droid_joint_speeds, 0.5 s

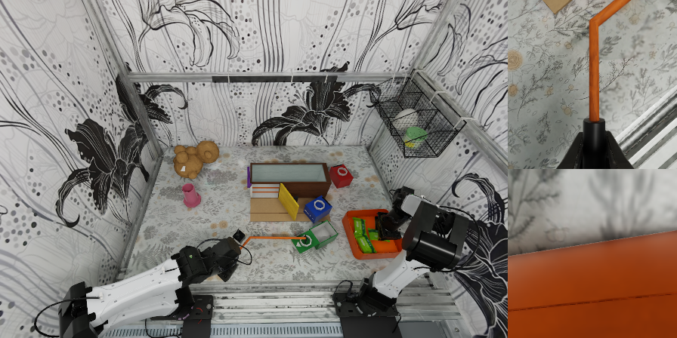R joints -30 99 55 -47 0 68, 243 -444 21, 1 0 -100, -99 14 -1, 39. L joints -62 47 30 -47 -10 -17, 125 148 92, 38 -29 -88, -66 -75 -4, 17. Camera -146 69 908, 64 -1 -77, -2 -100 0

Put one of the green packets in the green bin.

[0.10, -0.19, 0.17, -0.45, 0.00, 0.05, 0.58, 0.00, 0.00, 0.00, 0.00, 0.00, 0.00, 1.00]
